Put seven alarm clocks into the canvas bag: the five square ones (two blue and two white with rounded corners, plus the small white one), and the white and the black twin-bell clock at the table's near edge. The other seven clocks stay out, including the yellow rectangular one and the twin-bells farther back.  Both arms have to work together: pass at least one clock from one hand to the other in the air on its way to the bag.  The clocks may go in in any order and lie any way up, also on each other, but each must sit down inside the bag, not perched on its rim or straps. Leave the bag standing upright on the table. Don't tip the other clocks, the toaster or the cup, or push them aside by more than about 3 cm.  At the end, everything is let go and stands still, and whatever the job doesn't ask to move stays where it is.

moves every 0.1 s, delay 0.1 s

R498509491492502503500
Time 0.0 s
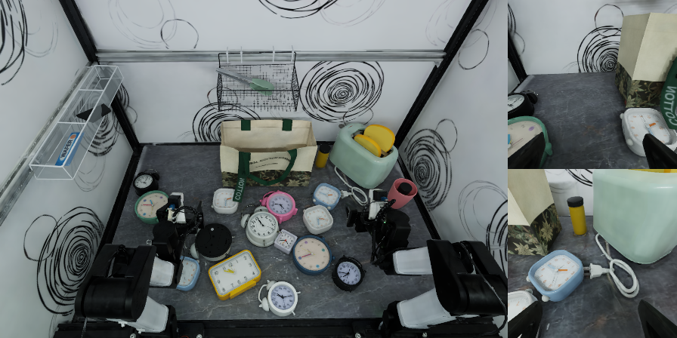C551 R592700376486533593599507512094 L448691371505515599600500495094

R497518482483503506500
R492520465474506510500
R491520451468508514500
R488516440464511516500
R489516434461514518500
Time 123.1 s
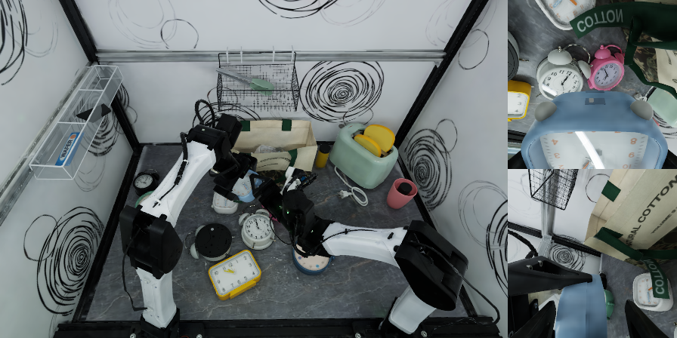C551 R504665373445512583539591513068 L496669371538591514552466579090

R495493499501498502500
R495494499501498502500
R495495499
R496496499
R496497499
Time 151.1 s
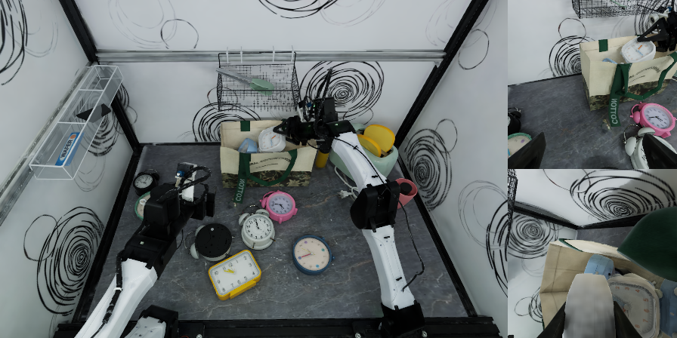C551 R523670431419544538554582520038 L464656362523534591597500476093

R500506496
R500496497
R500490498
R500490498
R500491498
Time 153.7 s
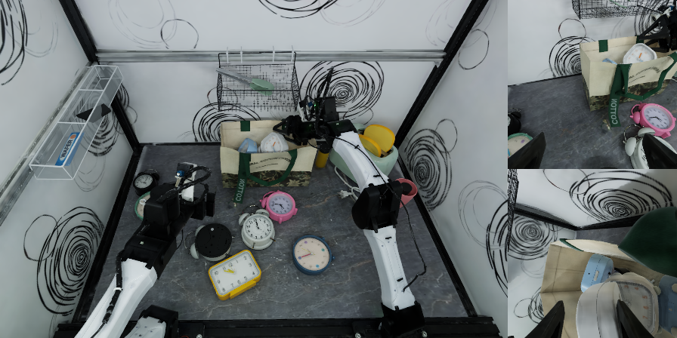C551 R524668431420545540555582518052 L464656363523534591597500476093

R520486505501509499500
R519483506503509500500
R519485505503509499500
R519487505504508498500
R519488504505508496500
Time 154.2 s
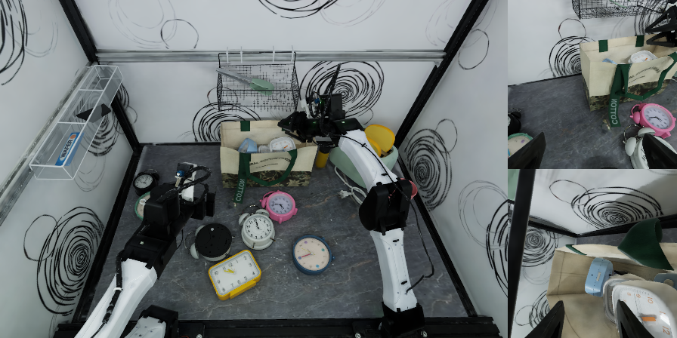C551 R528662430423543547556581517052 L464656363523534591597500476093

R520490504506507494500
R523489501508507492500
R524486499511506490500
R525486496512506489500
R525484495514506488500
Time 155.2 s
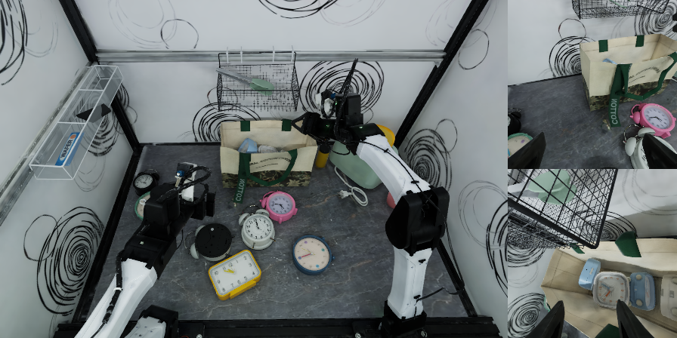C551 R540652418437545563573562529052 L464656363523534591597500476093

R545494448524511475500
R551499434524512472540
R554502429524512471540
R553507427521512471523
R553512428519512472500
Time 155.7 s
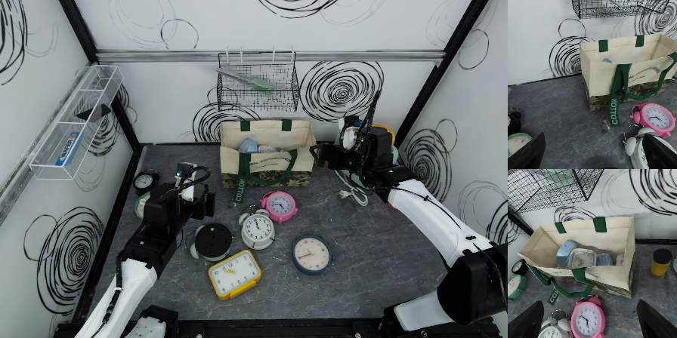C551 R558651386457541580590529533092 L464656363523534591597500476093

R546517438514511475500
R540522447509510478500
R525517468506507485500
R514515483503504491500
R507516496499503494500
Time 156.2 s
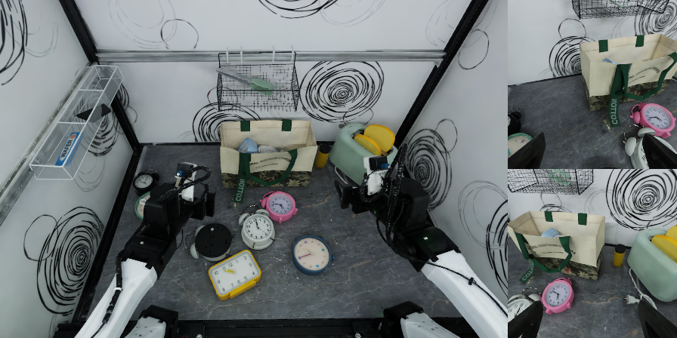C551 R570651364470531590595505530093 L464656363523534591597500476093

R505516502497502495500
R505514504497503496500
R505513504497503497500
R505513504497503497500
R505513504497503497500
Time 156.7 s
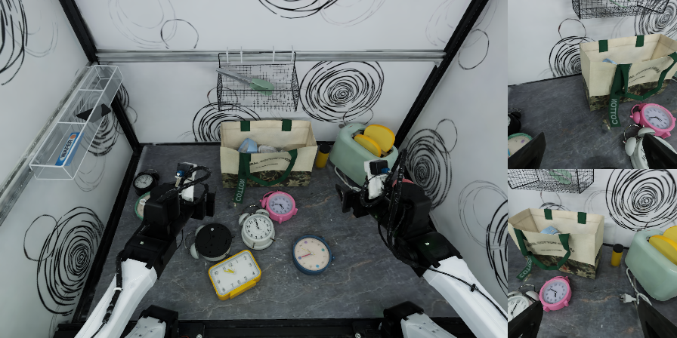C551 R570653363470531590595503530093 L464656363523534591597500476093

R504512504497503498500
R503509503497502498500
R502504501
hold
hold
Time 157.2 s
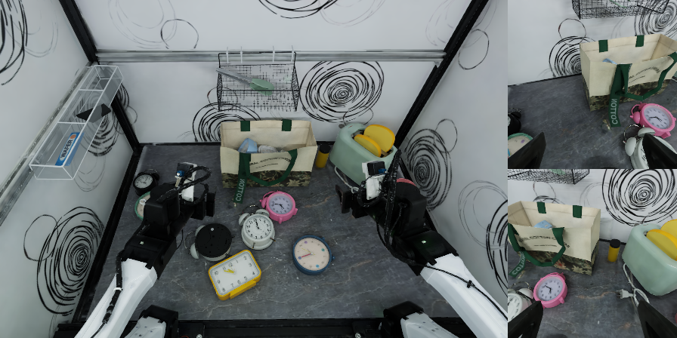C551 R571656364473534590596501528093 L464656363523534591597500476093

hold
hold
hold
hold
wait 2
R499498500
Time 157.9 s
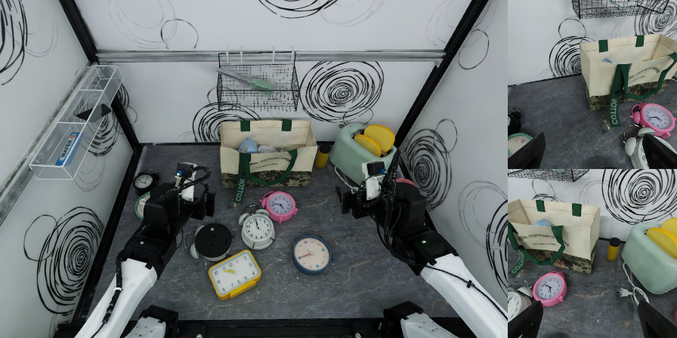C551 R571656364473535590596501528093 L464656363523534591597500476093

R499497500
R500497501
R500497501
R500497501
R499497500
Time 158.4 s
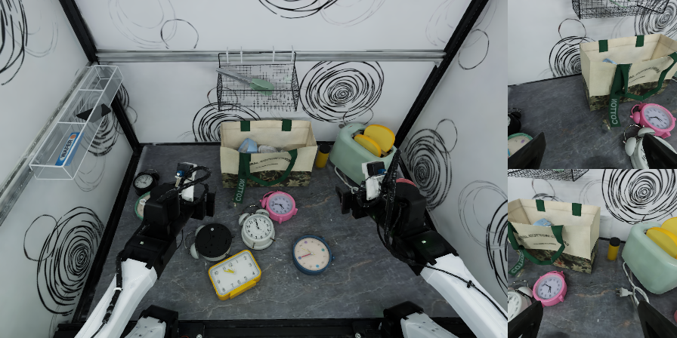C551 R571656364473535590596501528093 L464656363523534591597500476093

done
